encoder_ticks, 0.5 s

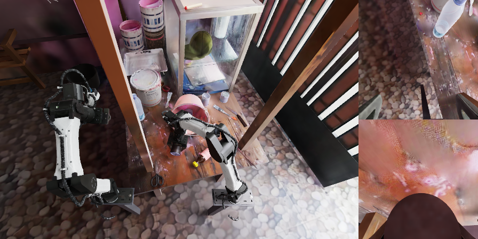R joints 44 123 98 -71 -15 53, 247 -11 50, -26 12 -96, -18 -98 -7, 60. L joints 12 78 99 -83 7 12, 281 347 304, 48 -3 -88, -3 -100 1, 93. Camera -172 -15 973, 56 -1 -83, 1 -100 2
2549,3448,3158,1241,1875,2649,60,2184,2932,3173,1102,2130,2182,93

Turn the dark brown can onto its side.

2546,3452,3145,1190,1863,2659,18,2184,2932,3173,1102,2130,2182,94
